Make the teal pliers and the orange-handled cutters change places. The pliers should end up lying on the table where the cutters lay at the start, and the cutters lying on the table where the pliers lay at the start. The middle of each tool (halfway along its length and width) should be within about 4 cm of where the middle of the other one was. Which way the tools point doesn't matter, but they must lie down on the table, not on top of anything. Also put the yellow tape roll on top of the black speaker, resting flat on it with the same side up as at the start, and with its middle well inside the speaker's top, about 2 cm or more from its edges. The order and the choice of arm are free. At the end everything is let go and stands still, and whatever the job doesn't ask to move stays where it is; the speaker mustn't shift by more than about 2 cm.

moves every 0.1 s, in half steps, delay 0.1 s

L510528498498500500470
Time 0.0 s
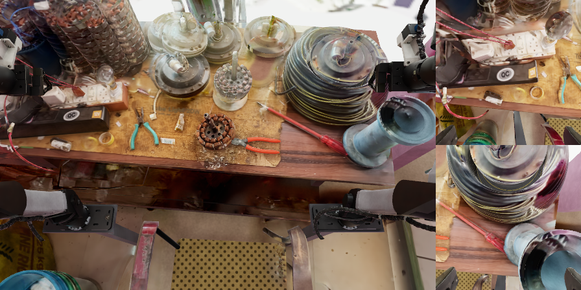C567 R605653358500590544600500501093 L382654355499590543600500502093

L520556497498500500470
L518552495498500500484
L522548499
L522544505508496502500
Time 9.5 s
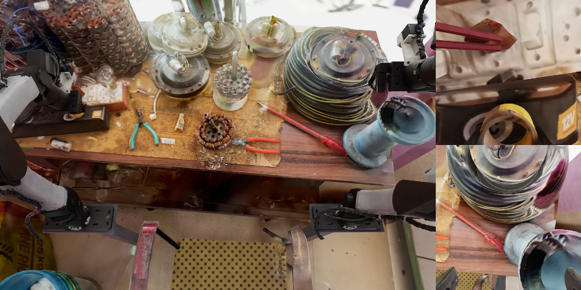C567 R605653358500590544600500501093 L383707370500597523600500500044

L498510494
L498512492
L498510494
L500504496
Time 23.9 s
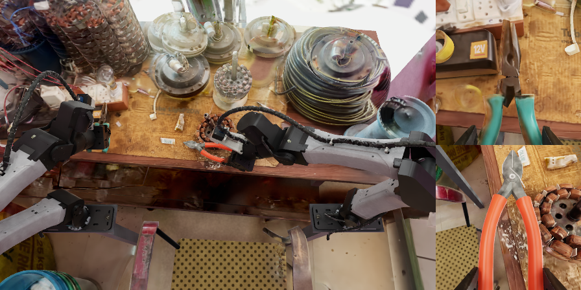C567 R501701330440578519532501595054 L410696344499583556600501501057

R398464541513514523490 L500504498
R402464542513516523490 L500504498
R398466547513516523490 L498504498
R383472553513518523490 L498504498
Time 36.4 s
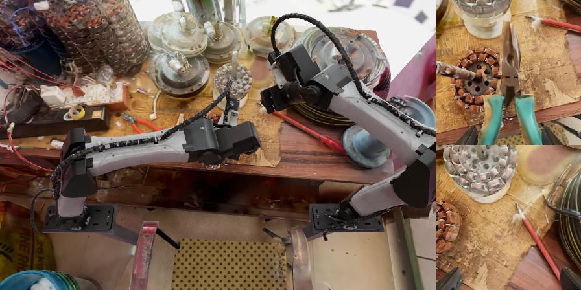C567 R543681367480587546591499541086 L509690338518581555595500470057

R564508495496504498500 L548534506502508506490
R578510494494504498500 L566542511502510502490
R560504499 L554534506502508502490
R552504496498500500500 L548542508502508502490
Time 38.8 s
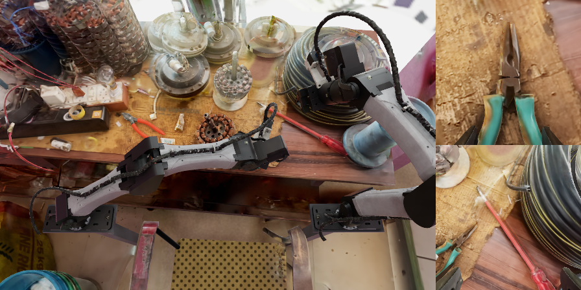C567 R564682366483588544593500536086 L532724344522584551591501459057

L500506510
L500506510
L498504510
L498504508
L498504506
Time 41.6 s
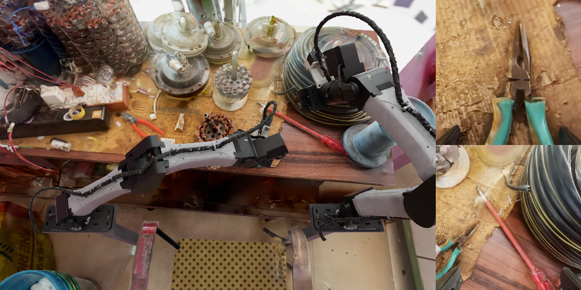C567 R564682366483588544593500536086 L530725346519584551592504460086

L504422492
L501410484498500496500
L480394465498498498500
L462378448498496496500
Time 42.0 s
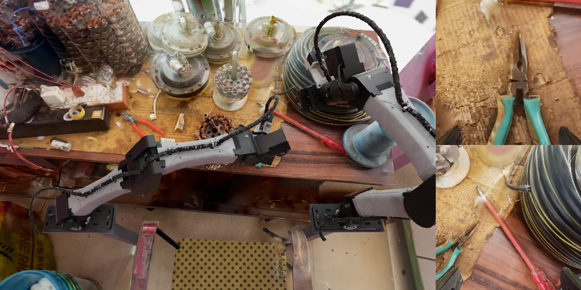C567 R564682366483588544593500536086 L530718346518584551592505460086

L429370443496494496500
L408360448498492492500
L403378472498490490500
L408404488499488488500
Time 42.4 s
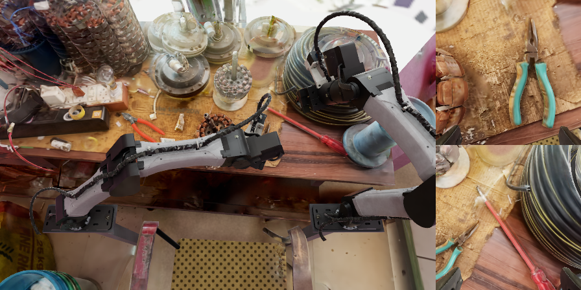C567 R564682366483588544593500536086 L517702337516586549592506460086

L414432498498488490500
L444458499500490492500
L446460510500490490500
L439458515501490488500
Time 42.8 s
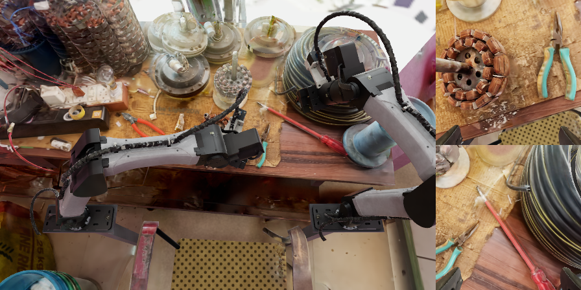C567 R564682366483588544593500536086 L506698335513586549592507463086

L417456516499490488500
L443450515501492486500
L447450514501494484500
L445460512499496486500
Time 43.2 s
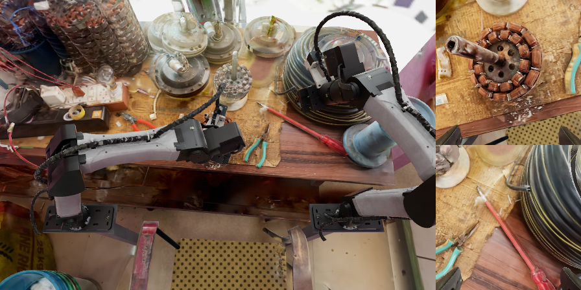C567 R564682366483588544593500536086 L494695338511586549594506467086

L421472510496494490500
L445468512498496490500
L447464512499496488500
L444468509499498488500
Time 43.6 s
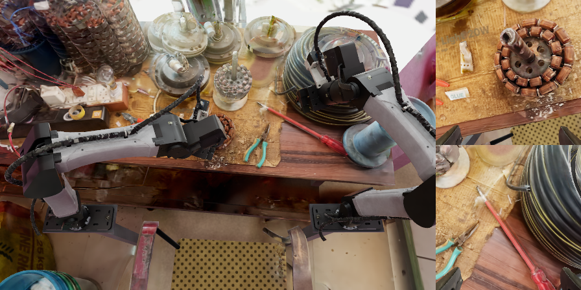C567 R564682366483588544593500536086 L483694339510587549595506470086

L421476510496496490500
L442472509498498490500
L448468510501498488500
L444472507500500490500
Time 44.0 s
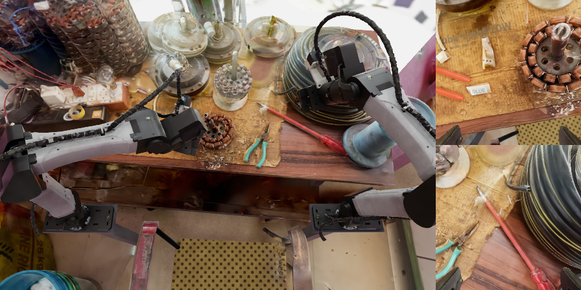C567 R564682366483588544593500536086 L472692341509587548596505472086

L422478508498498492500
L444474507498500492500
L446472506500500490500
L444476503498502492500
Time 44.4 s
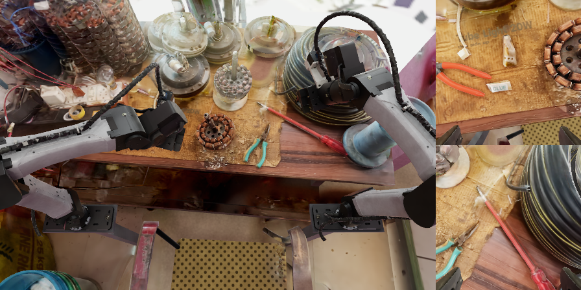C567 R564682366483588544593500536086 L461691343509588548597504474086

L430480503498500494500
L442476503498500492500
L454478498500502494500
L460484494498504494500
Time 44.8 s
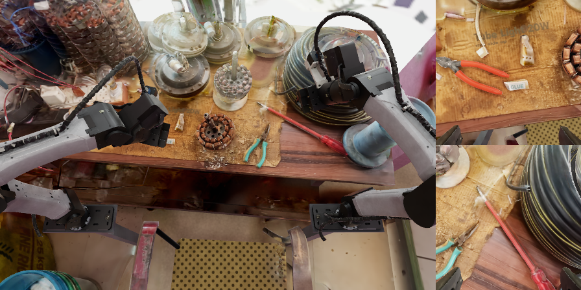C567 R564682366483588544593500536086 L450689345509588548597503477086

L464486494
L468484495
L476484495
L480486495
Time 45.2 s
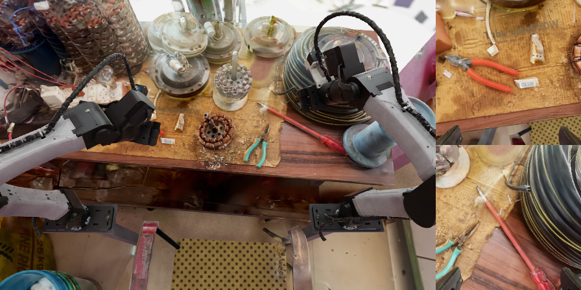C567 R564682366483588544593500536086 L445688345509588547597503476086

L482488495
L482488495500500496500
L482488495
L486488495
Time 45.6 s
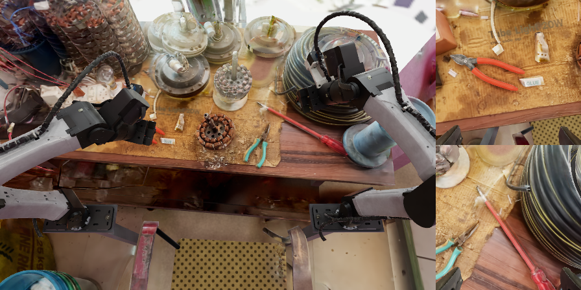C567 R564682366483588544593500536086 L442688345508588547597504476086

L488488495
L494488494500502494500
L496488494500502494500
L498488494500500492500
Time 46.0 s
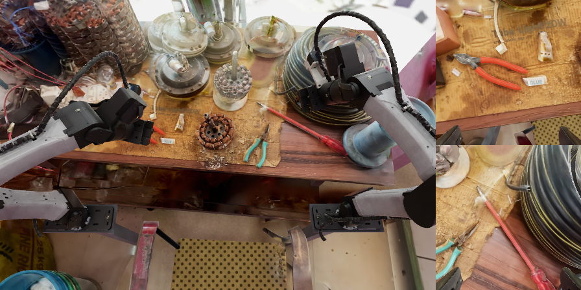C567 R564682366483588544593500536086 L441688345508588547597504476086

L498488496500500492500
L498490496500500494500
L500494498
hold
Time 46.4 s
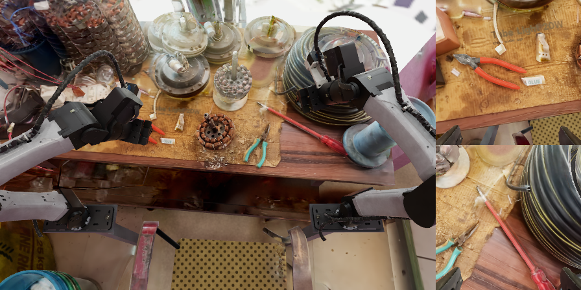C567 R564682366483588544593500536086 L441686344511588547597501476086

hold
hold
hold
hold
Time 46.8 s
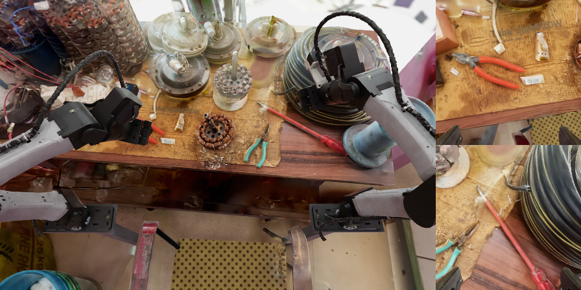C567 R564682366483588544593500536086 L441686344511588546597501476086

hold
hold
hold
hold
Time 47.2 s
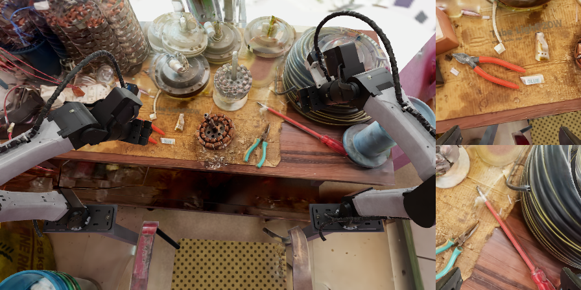C567 R564682366483588544593500536086 L441686344511588546597501476086

hold
hold
hold
hold
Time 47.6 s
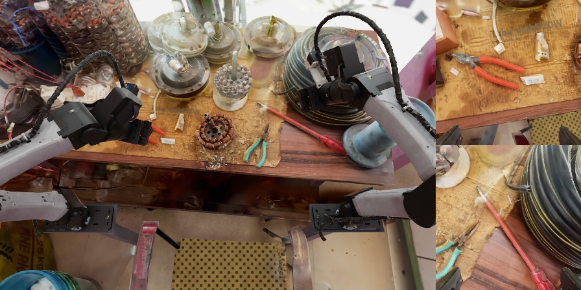C567 R564682366483588544593500536086 L441686344511588546597501476086

hold
hold
hold
hold
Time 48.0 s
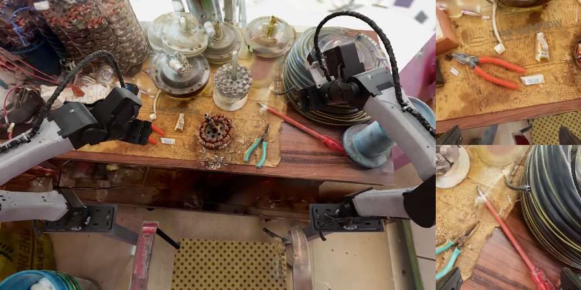C567 R564682366483588544593500536086 L441686344511588546597501476086

done
